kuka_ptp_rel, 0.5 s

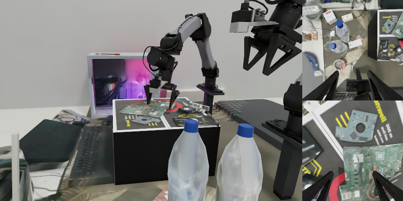R joints 41 128 101 -46 1 -19, 373 15 253, 21 18 -96, 85 -51 9, 91. L joints 20 61 70 -76 9 18, 213 363 447, 41 -1 -91, -1 -100 1, 68. Camera 543 806 507, -16 -94 -29, -99 16 1

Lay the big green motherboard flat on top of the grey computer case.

R: PTP_REL {A1 -0.02, A2 0.92, A3 -1.87, A4 2.73, A5 -0.07, A6 -0.19}
R: GRIP(91.8)
L: GRIP(68.9)
